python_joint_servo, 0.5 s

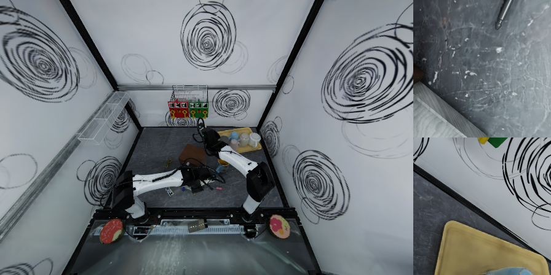R joints 35 97 77 -10 35 -21, 452 -99 258, 92 -5 -40, 21 -78 58, 26. L joints -68 97 73 -53 -6 8, 152 -20 109, 18 -18 -97, -96 -26 -13, 25. Camera -121 -57 892, 64 -1 -77, -1 -100 1
right.servo_j([0.612, 1.687, 1.341, -0.171, 0.606, -0.374])
right.gripper.move(0.026)
left.servo_j([-1.183, 1.692, 1.279, -0.927, -0.105, 0.148])
left.gripper.move(0.025)

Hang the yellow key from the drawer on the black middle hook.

right.servo_j([0.646, 1.881, 1.565, 0.145, 0.652, -0.610])
right.gripper.move(0.015)
left.servo_j([-1.201, 1.947, 1.388, -0.986, -0.021, 0.108])
left.gripper.move(0.014)
